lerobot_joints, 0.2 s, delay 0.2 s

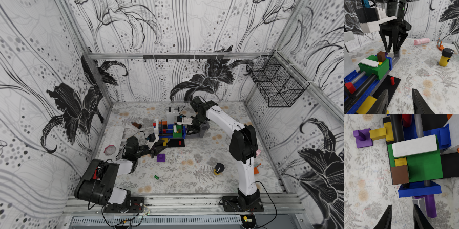R joints 27 123 111 -69 -23 -52, 372 -45 129, -5 41 -91, 98 -14 -11, 32. L joints -13 83 18 50 54 10, 274 107 149, 38 -91 -15, -92 -38 0, 33. Camera -129 58 895, 64 0 -77, -1 -100 -1
{"right_j1.pos": 26.5, "right_j2.pos": 123.0, "right_j3.pos": 110.7, "right_j4.pos": -69.3, "right_j5.pos": -23.3, "right_j6.pos": -51.7, "right_grip.pos": 34, "left_j1.pos": -12.9, "left_j2.pos": 82.6, "left_j3.pos": 17.9, "left_j4.pos": 50.4, "left_j5.pos": 54.3, "left_j6.pos": 10.1, "left_grip.pos": 35}

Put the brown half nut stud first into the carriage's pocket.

{"right_j1.pos": 25.6, "right_j2.pos": 115.0, "right_j3.pos": 111.8, "right_j4.pos": -76.4, "right_j5.pos": -19.0, "right_j6.pos": -35.2, "right_grip.pos": 34, "left_j1.pos": -12.9, "left_j2.pos": 82.6, "left_j3.pos": 17.9, "left_j4.pos": 50.4, "left_j5.pos": 54.3, "left_j6.pos": 10.1, "left_grip.pos": 36}
